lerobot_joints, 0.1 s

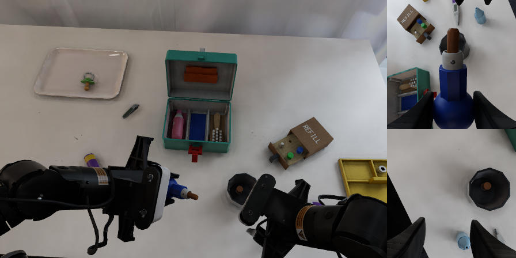R joints 48 58 -36 2 48 -6, 125 -112 152, 22 33 -92, 86 -50 3, 45. L joints -46 58 -38 -34 36 86, 162 60 210, 27 -65 -71, -88 14 -46, 37. Camera 6 10 693, 50 2 -87, 5 -100 1
{"right_j1.pos": 48.1, "right_j2.pos": 58.3, "right_j3.pos": -36.0, "right_j4.pos": 1.6, "right_j5.pos": 47.7, "right_j6.pos": -6.5, "right_grip.pos": 45, "left_j1.pos": -46.0, "left_j2.pos": 57.6, "left_j3.pos": -37.9, "left_j4.pos": -33.6, "left_j5.pos": 35.6, "left_j6.pos": 85.6, "left_grip.pos": 37}

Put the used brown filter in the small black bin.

{"right_j1.pos": 52.9, "right_j2.pos": 54.3, "right_j3.pos": -38.3, "right_j4.pos": -0.5, "right_j5.pos": 42.5, "right_j6.pos": -6.1, "right_grip.pos": 45, "left_j1.pos": -46.0, "left_j2.pos": 57.6, "left_j3.pos": -37.9, "left_j4.pos": -33.6, "left_j5.pos": 35.6, "left_j6.pos": 85.6, "left_grip.pos": 0}
